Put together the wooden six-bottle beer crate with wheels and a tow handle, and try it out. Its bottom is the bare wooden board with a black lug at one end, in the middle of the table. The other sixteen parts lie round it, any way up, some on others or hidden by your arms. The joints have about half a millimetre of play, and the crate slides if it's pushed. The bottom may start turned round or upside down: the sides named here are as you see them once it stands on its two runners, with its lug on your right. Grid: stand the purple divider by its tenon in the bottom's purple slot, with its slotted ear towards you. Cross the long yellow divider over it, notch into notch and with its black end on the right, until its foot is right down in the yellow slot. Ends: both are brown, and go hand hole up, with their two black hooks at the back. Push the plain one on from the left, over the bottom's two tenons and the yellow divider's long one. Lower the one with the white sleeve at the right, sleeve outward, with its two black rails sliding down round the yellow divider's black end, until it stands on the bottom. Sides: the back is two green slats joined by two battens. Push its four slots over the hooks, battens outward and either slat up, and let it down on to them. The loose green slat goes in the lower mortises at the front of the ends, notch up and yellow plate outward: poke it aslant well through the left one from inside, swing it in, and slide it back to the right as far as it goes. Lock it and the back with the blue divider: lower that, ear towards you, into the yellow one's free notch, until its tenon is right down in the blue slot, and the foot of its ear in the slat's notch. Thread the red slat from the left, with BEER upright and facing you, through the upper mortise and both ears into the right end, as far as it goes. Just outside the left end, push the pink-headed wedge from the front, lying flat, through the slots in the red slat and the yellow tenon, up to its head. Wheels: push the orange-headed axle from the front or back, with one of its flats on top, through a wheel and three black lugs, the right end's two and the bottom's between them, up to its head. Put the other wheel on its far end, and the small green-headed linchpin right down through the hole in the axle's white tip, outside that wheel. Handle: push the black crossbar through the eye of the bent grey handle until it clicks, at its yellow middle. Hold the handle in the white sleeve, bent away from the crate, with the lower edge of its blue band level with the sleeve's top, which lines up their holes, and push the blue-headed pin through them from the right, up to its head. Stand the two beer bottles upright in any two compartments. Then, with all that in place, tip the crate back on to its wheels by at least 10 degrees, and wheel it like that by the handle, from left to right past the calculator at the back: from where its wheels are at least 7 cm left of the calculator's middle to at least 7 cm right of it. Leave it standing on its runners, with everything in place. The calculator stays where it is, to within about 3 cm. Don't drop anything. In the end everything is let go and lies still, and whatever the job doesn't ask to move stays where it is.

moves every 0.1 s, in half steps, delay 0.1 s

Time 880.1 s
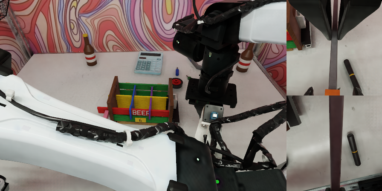C543 R537591328502600499595498470009 L531591310528550582595496470043

hold
hold
L500502500500500500460
L500502500500500500460
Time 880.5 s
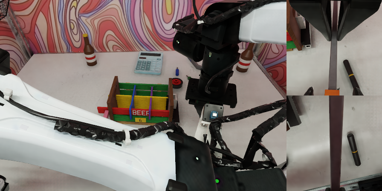C543 R537591328502600499595498470009 L532590310528550582595496470033

L500502500500500500478
L500502500500500500487
L500502500500500500487
L500502500500500500487
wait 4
R500500500500502500527
R500500500500502500527
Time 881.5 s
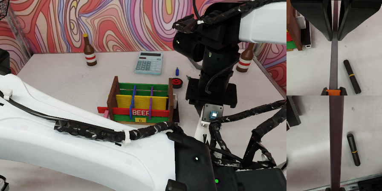C543 R537591328502600499595497470011 L531591310528550582595496470013

R500500500500500500520
hold
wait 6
R500478500
R500456500
